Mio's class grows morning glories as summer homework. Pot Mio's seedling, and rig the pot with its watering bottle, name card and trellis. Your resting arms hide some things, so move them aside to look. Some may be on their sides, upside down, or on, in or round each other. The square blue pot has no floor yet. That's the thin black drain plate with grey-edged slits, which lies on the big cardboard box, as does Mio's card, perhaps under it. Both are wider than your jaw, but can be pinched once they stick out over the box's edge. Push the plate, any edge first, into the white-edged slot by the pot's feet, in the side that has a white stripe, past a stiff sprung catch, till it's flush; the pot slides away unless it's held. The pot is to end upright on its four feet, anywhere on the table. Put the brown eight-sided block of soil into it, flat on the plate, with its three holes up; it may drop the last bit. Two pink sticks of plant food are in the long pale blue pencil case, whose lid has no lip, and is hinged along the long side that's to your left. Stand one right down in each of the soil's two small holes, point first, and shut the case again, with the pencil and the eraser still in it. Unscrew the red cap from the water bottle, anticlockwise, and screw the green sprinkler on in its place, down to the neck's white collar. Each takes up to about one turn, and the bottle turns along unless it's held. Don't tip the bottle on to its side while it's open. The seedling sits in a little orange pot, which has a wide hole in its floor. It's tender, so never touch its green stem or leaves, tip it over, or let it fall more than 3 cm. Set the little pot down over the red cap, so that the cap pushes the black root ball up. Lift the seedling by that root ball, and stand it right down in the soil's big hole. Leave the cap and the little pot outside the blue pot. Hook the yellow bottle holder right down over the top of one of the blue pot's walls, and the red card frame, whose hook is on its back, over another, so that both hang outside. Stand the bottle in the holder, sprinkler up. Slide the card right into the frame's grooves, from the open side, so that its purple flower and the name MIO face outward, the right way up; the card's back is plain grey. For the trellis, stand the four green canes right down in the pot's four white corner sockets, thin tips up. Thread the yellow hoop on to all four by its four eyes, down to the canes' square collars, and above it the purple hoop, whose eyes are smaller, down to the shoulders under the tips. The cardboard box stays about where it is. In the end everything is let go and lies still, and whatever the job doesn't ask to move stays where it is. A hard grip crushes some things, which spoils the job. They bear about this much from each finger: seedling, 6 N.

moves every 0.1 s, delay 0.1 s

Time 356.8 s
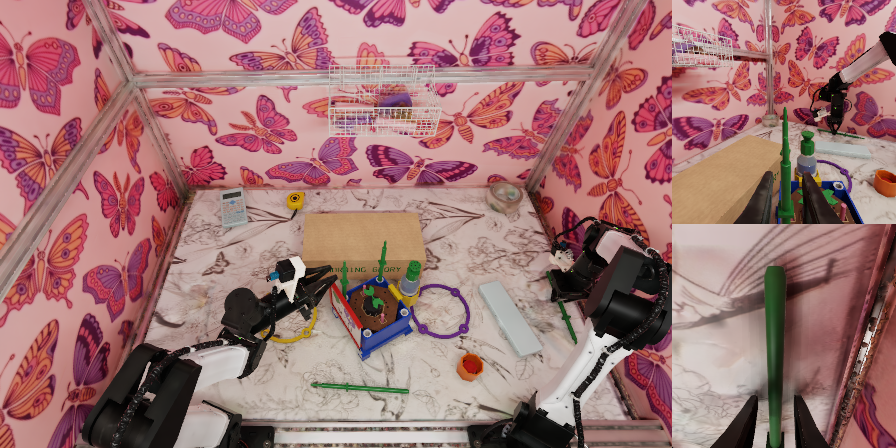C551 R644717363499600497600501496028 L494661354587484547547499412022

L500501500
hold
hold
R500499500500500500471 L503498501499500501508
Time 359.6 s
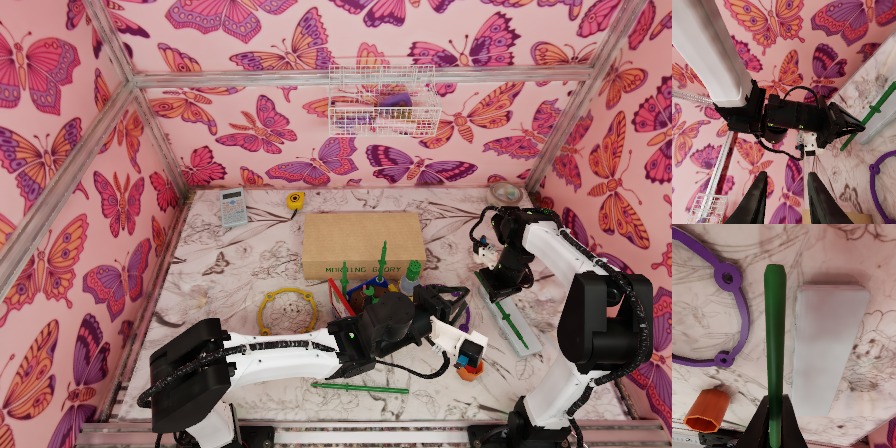C551 R590699355500599487596504527009 L557651333589509545506595468030

R442483484497498503491 L511531494511500495500
R460484492500501503491 L511531494511500495500
R472485498501502503491 L511532494511499495500
R485490500501503503491 L511532494510499495500
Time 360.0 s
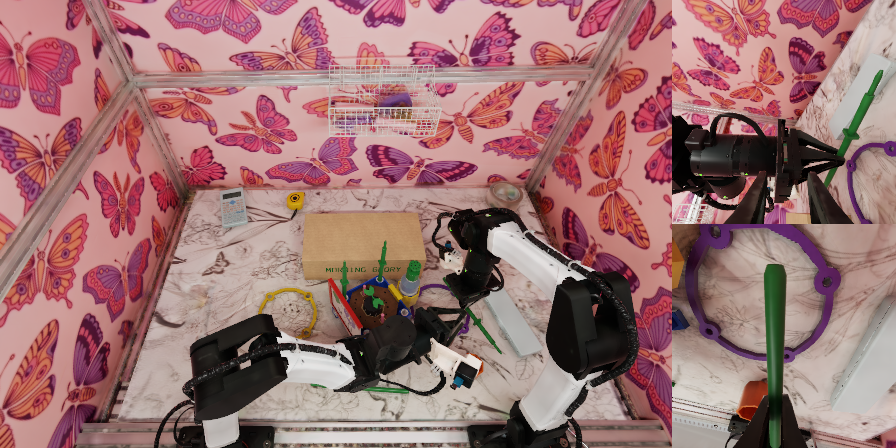C551 R573697351500599483594506534009 L560668332589511544501597474030

R491492501501502502491 L510532495509499495500
R494494501 L508523495508500496500
R495494500 L506515496506500497500
R495494500 L504501496505500497500
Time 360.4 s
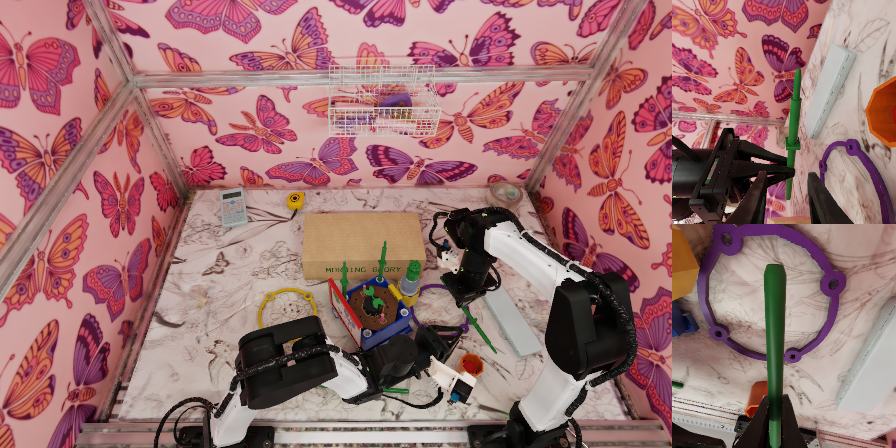C551 R571696351500599484595506532009 L563688330589513544496598480030

R495494501 L503494496503500496500
R495494501 L503490496503500496500
R496495500 L503490496502500496500
R498497499 L502491496502500496500
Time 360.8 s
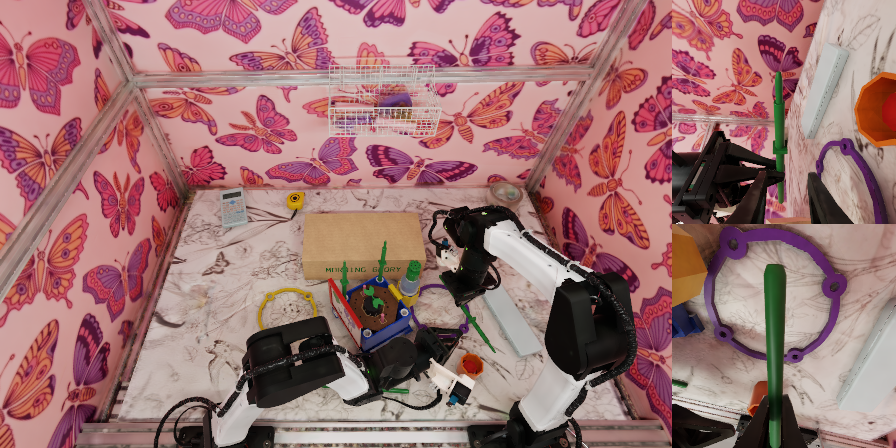C551 R570695351499599484595506532009 L563690330589512544495598482030

L502492496502500497500
L502492496502500497500
L502493496501499497500
L501495498
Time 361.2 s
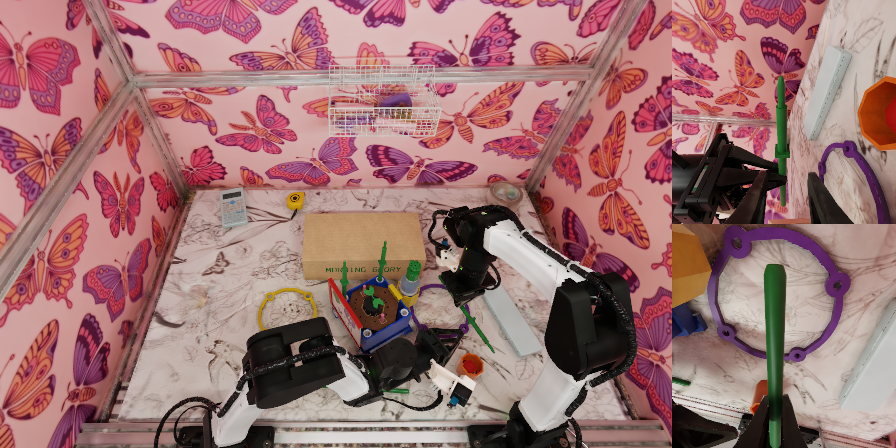C551 R570695351498599484595507532009 L564689330589511544497598483030

L500497500
hold
hold
hold
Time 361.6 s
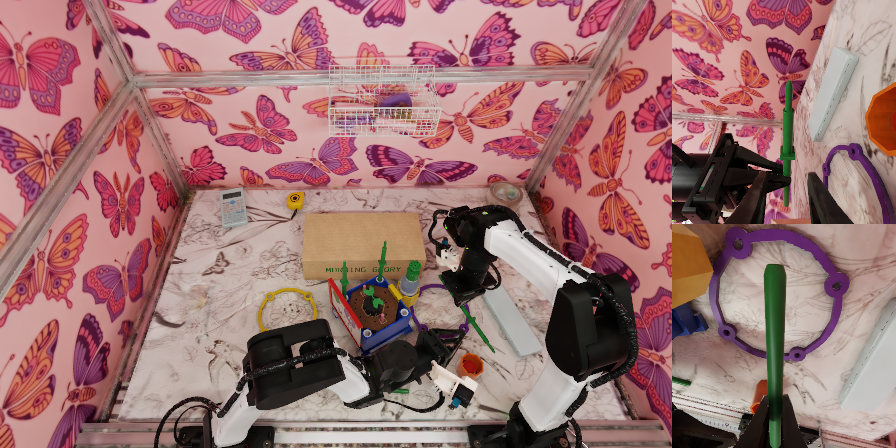C551 R570694351498599484595507532009 L564687329589509545499599484030

hold
L504502503
L508503505
L516503509499500501500
L521501513
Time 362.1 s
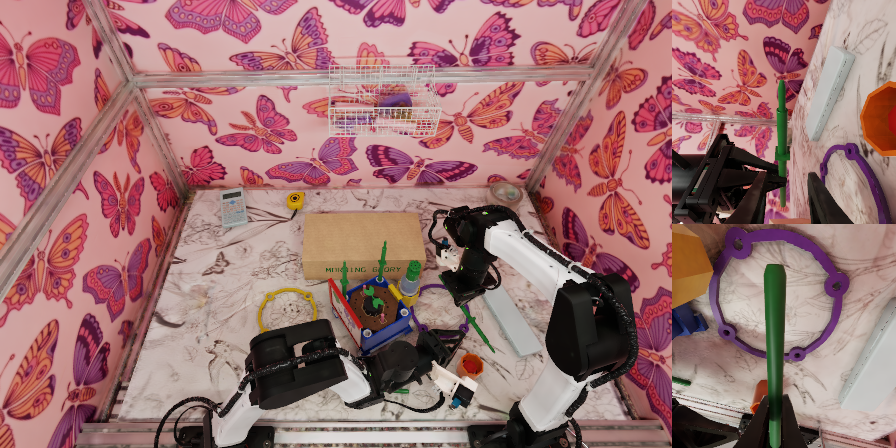C551 R570694351498599484595507532009 L565689330589509545498599483030

L524500514
L522503513
L518503513
L514501513499500501500
